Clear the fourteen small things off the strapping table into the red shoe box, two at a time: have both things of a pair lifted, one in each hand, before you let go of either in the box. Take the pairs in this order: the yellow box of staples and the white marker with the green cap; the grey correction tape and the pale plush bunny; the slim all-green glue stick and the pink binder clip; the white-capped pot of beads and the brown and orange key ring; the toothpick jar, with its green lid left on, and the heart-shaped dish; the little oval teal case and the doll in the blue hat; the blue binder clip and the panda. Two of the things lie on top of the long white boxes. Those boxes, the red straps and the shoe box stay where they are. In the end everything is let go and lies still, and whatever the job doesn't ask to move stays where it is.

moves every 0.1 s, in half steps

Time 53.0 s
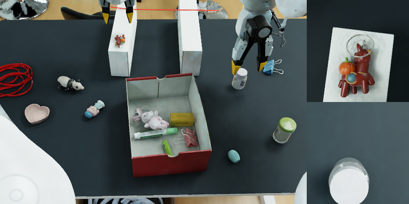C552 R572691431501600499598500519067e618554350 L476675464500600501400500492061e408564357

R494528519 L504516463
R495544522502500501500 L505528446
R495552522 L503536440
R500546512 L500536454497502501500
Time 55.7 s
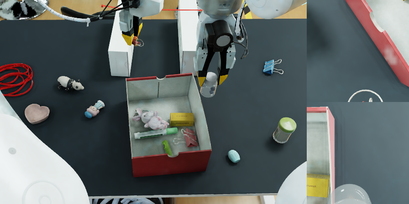C552 R537672399500600500599500511038e610533338 L489668436500600500462500408029e413550352

R408498401 L536500460500438500490
R410502398500500500490 L534500464500444500490
R409506400500502500490 L532500467500450500490
R415526402e474512531 L524500477500464500490
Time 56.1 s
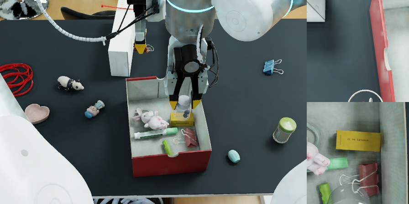C552 R519673380500600501600500507038e603530340 L495668429499600500503500400029e417547353

R415544405497498501490e472530551 L516500484500476500490
R428576419 L508498493500488500490
R444602437499498502490 L504498497
R473606458
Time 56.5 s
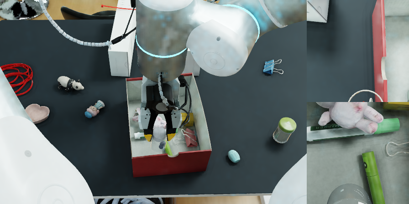C552 R506686367498600502600502506038e595536350 L496668427499600500510500401029e419546354

R491594475e470566563
R497568496e492558544
R493546496 L501498503500498500474
R496522500498500499514 L501498503500498500474
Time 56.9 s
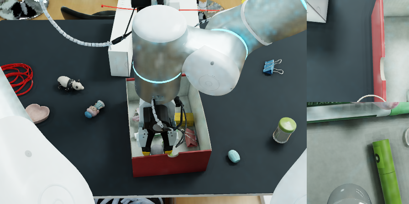C552 R505701363499600500600501507038e591546359 L497668427499600500510500401026e419546354

R497508501498500499512 L501500503500500500474
R498500504500502500509e512510502
Re512510502
hold
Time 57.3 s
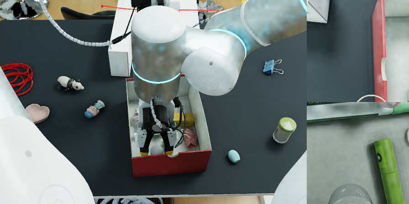C552 R505701363499600500600501507048e592547360 L497668427499600500511500401026e419546354

hold
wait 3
R501478503
R504456505
R519416515 L508500490500486500490
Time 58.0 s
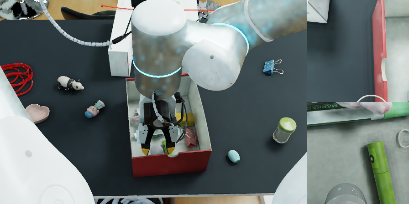C552 R507696364500600499600500507048e596544356 L497668427499600500513500401026e419546354

R537390520 L517500482500474500490
R576408528504502502529 L534498468501454498490
R610438529504504502529 L546500454501438498490
R637474521501506498515 L551504448500434500490
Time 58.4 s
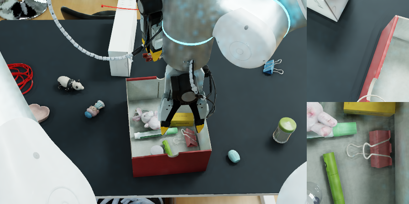C552 R523680369499600501600501508076e612536339 L503669420500600500552500414026e423544354

R639492522500506500500 L552506447500430500490
R640498520498506499500 L553524449500434500490e518506512
R641500521498508499500e553488417 L550540450500438500490e514520519
R640500525500508500500e546488418 L545576461498452499490
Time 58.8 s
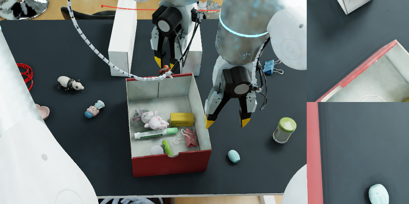C552 R551680373500600500600500507077e625534323 L514673412501600501587500451026e428545357

R642500524501508498500 L534604468497466501490
R640504525502508501500 L513630480496482503490
R640506525502506501500 L505638491e526584553
R636518523500508500500e534516450 L500622496e516582545
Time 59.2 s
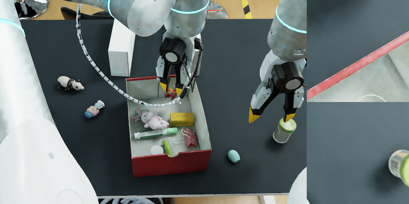C552 R578681378499600500600501505077e634536310 L517696410500600501592500461026e434555365

R630526522500508500500e527518467 L507602495
R591538514 L506572497
R553544507 L501552498
R518528501 L501526498500500500514
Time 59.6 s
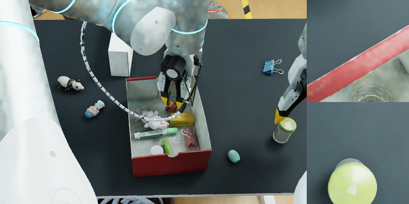C552 R594687381500600501600500501077e638540307 L518708410500600500592500461026e438563369

R504512497 L498508499500500500514e491514504
L500500500500500500510e488510500
hold
hold
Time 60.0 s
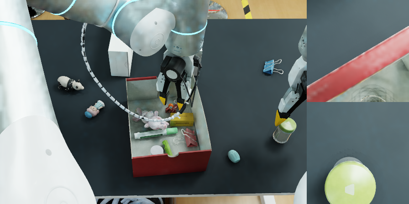C552 R595689381499600500600501501077e639541307 L518709410500600500592500461038e436564369

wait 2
L498480499
L499460497
L496416498
L494384499
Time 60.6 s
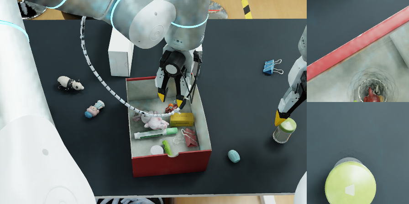C552 R595689381499600500600501502077e639541307 L516700408499600498592501461038e432560366

L474368502504504497500
L453366502504508497500
L420392497504512497540
L395416495504516497540
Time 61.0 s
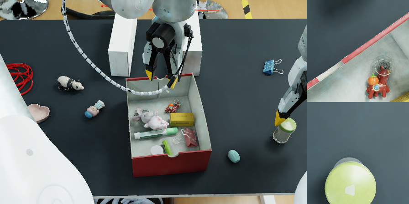C552 R595689381499600500600501502077e639541307 L506678407500600500588500452063e419549355

L372456488500516500540
L363484488500516500524
L360510484500516500511
L361526483500518500500e437488436
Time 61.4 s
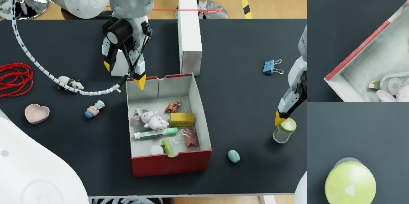C552 R595689381499600500600501502077e639541307 L481676405501600500579500438096e404546342

L364538482499518502500e445494442
L365544480498516504500
L368546482499516502500
L370546483500516500500
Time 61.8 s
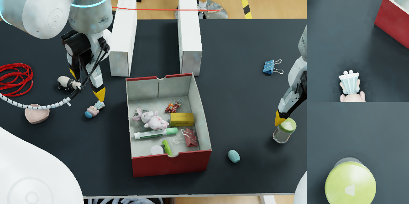C552 R595689381499600500600501502077e639541307 L457685403500600501567501426096e393547332

L371546481498514499500
L368546482497514501500
L366546485499514502500e459516450
L368546486500516500500e461516451
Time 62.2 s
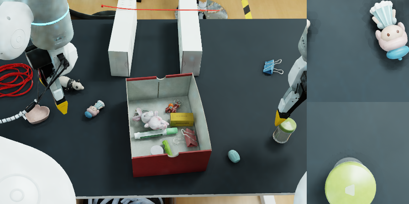C552 R595689381499600500600501502077e639541307 L436693401500600500557500418096e384551324

L370546483499516502500
L372546484499512502500
L401534489500508500500
L425524491500504500500
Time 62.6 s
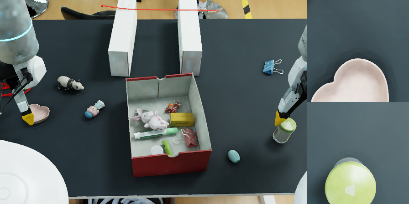C552 R595689381499600500600501502077e639541307 L412702398500600500545500411096e377556315

L461510497
L485504498
hold
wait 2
R500514509 L511508509
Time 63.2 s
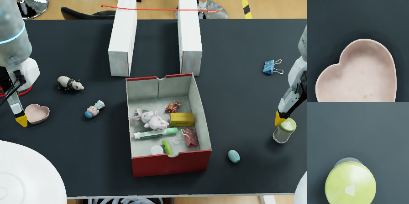C552 R595689381499600500600501502077e639541307 L409703398500600500545500411096e376557314

R499526518 L525514516
R500542521 L539526521
R500550521 L546534523
R500544512 L534534517
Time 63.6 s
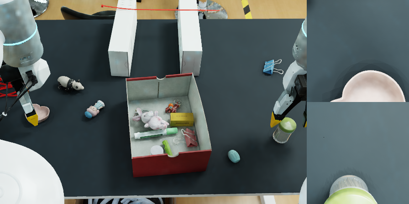C552 R594697385499600501600501502077e640547315 L416708402500600500545500411096e377561320

R502532505e494514531 L520530509
R502516501498500499460e492504518 L508518502500500500460
R502506496496500498460 L502508501500500500460
R502498501498500499460 L500502500500500500460
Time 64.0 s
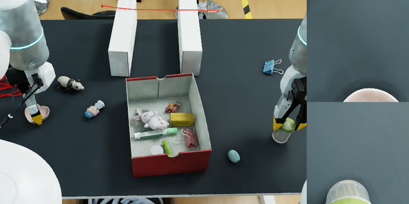C552 R594700386500600499600500502049e639548318 L417711402500600500545500411068e377563323

R502498501501500498460 L500500500500500500460
R502498501501500498460 L502500501500500500460
R500498500500500500460 L502500501500500500460
hold
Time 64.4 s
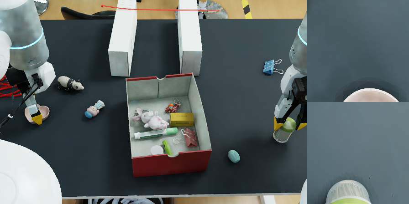C552 R595700386500600500600500502049e639548318 L417711402500600500545500411068e377563323

hold
R500478500 L500486500
R500458500 L500472500
R495420504 L502444501
R488394505 L503424499
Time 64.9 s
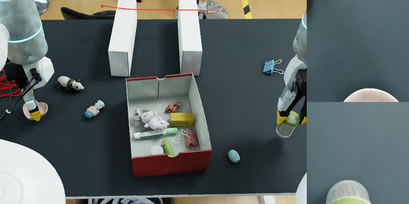C552 R594692385500600499600500502048e638543314 L417706402500600499545500411068e378560322

R456388517 L515406502
R430396523e450436486 L526398503
R400426527502494501490e444450524 L548402504
R388450529501494498490 L564412504
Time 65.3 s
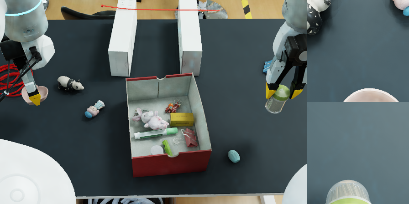C552 R580671391500600500600500502048e627530313 L423686402500600500546500411068e382548316

R374478529498494499490 L584432501e538450505
R369492530500492500490 L598446501503504499490e544456520
R371500531500492500490 L604464498500506500490
R373500535500494500490 L611478497500506500490
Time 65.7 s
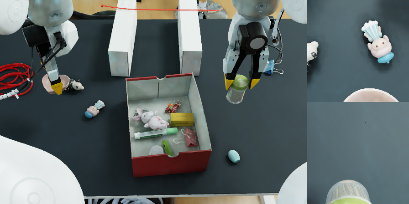C552 R554669397500600500600500505048e616529327 L440676403500600501546501411068e389540319

R372502537500494500490 L606488499500506500490
R373502535500494500490 L600496496498508499490
R373506535500494500490 L577500497
R372508537502494501490 L555500496
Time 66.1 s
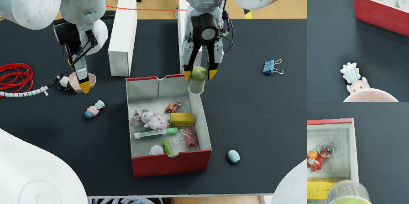C552 R528669404501600500600499508048e603532343 L457675403500600501543501410068e395539327

R378530535500494500490 L527500497
R383548534499494502490e445566586 L511500497
R411582529e458584584 L504500497
R431602526
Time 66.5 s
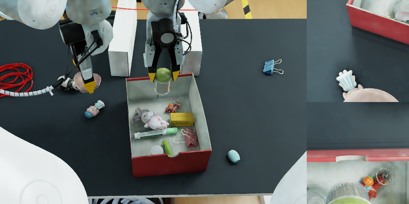C552 R508681410499600500599501511048e591544358 L459675403500600501543500410068e396539328

R469604515
R493594508
R506568506e496550528
R504546505e505542519
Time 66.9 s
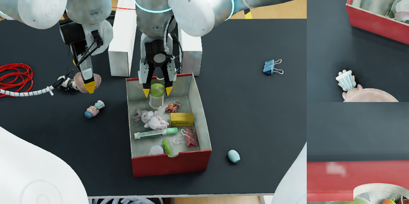C552 R505697412500600499599500511048e586554366 L459675403500600500543500410068e396539328

R498520504500500500514
R500506504500500500511
R501500503500500500508
hold
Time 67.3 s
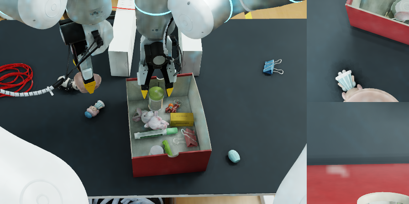C552 R505698412500600499599500511058e586556366 L459675403500600500543500410068e396539328

hold
hold
R501480498
R500458496
R508420486
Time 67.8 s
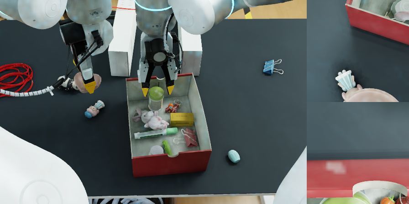C552 R506693411501600499599499512058e589553364 L459675403500600500543500410068e396539328

R518394476502496501500
R551412453504492502500
R575438434504488502500
R601474412498488499500 L525500500
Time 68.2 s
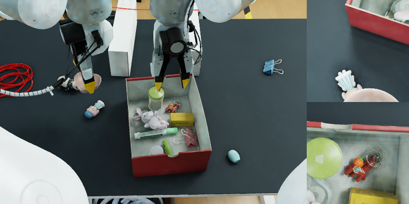C552 R517678401500600500598500518058e602543352 L459675403500600500543500410068e397539329

R604492411498488499500 L550500500
R607500413500488500500 L598502500
R604500411500488500500 L631502499500506500490
R604500411498488499500 L651502499501510498490
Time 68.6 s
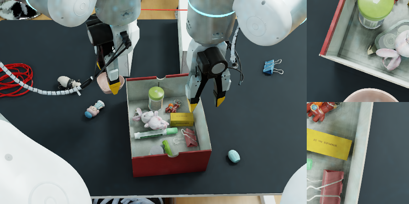C552 R538678384500600500596500529058e617537336 L478675402499600500544501410068e406539338

R602502410498488499500 L658502500501508498490
R598522415500490500500 L655512501500506500490e592516581
R593542419499490502500 L657522502501508498490e596530583
R567578437497492501500 L643554501499508497490
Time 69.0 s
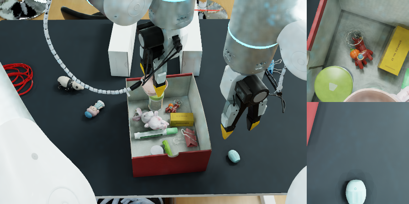C552 R557685369500600500593500538058e628537323 L506678402500600501542501409068e422543353

R541604459e500532541 L629582503499506497490
R518590476e485532560 L586602502
R509568487 L554606498e545584559
R500534500 L522584498e519570540
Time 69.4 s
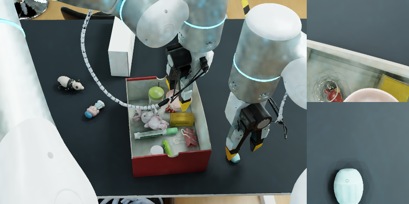C552 R560700365500600499592500538058e628543330 L521695403500600501540501408068e434555365

R501512498 L513560498
L504530502500502500514
L501510503500502500510
L500500504500500500507
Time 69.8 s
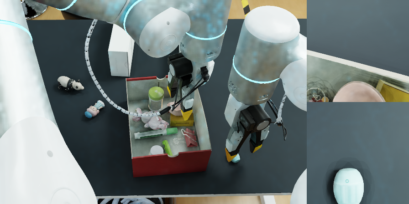C552 R560701364500600499592500538058e628544331 L522701402500600500539500408078e436560368

L501498507e493508501
L502498505e493508501
L502500505
L498502504
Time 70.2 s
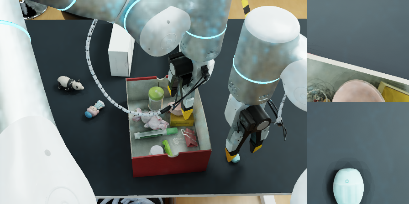C552 R560701364500600499592500538058e628544331 L522701402500600500540500408078e435561368

hold
hold
hold
L498480499
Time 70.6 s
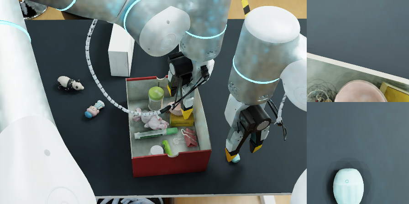C552 R560701364500600499592500538058e628544331 L522701403500600500540500408078e435561368

L494460499
L484422500501498498500
L473396499501496498500
L436406501504488497483
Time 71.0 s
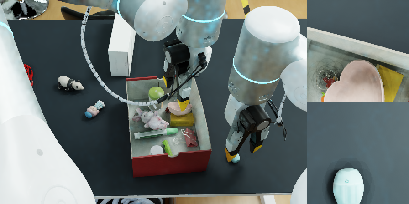C552 R560701364500600499592500538058e628544331 L517687402500600499542500409074e427554362

L404426500504480497483
L373462494502474501492
L363484495501472503500
L361496492499472502500
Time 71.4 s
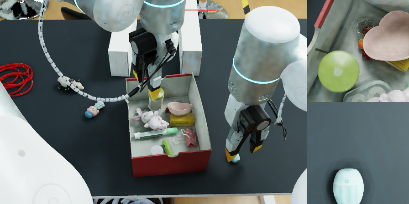C552 R560701364500600499592500538058e628544331 L496680401500600501556500417061e413546349

L362498490499472502500
L362500490499470502500
L364502489500470500500
L369518489500472500500
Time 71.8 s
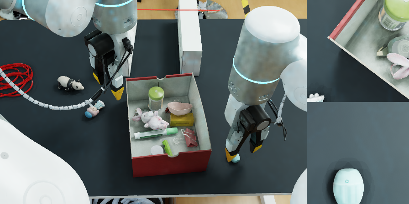C552 R560701364500600499592500538058e628544331 L474681400500600501568500427061e403542338

L372536488500472500500e464490453
L401570489499480502500e484510491
L425598486496486503500
L464590487495492502500
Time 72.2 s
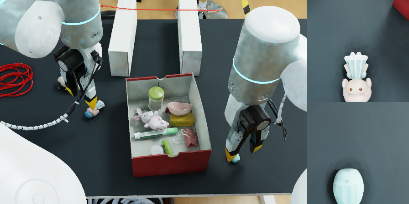C552 R560701364500600499592500538058e628544331 L454694399500600501579500438061e397545335

L486572488
L500538496
L500516496
hold
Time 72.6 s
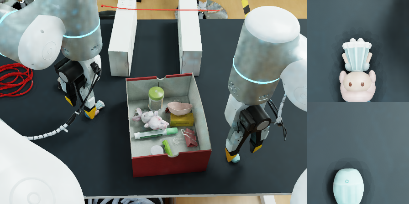C552 R560701364500600499592500538058e628544332 L453701398500600500579500439061e398549340

hold
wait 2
R496512507 L509510512
R494522515 L519518524
R492532518 L526534531
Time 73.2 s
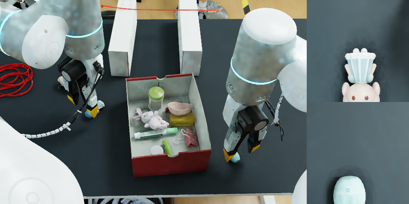C552 R559704366500600499592500538058e627546334 L455703401500600500579500439061e400551343

R492538518 L530544533
R496534511 L521542521
R500526504 L513536509
R502514501502500501460 L504520502500502500460
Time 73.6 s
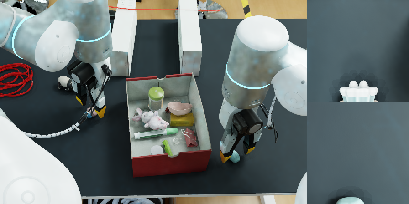C552 R558709368500600500592500538051e626550339 L459710405500600500579500439054e403556349

R502504501502500501460 L501508498500500500460
R502500501500500500460 L501500498500500500460
R500500500500500500475 L500500500500500500469
R500500500500500500476 L500500500500500500469
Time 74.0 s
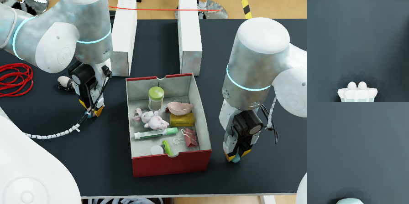C552 R558710368500600500592500538026e626550339 L459711405500600500579500439032e403556349

R500500500500500500476 L500500500500500500469
R500478500 L500486500
R500456500 L500472500
R495418502 L500444500
R490390501 L502424501
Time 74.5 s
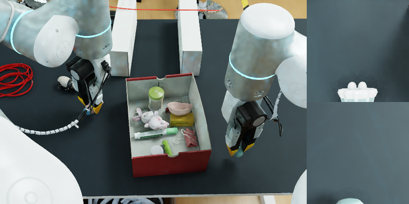C552 R558699368500600499592500538026e626544332 L458704404499600500579500438032e402553346

R465380506503502499490 L509404500501506498490
R443382505503504499490e473430449 L514394496503510499490
R407416503502504501490 L526396487504516497490
R383450504502506501490 L534404480504524497490
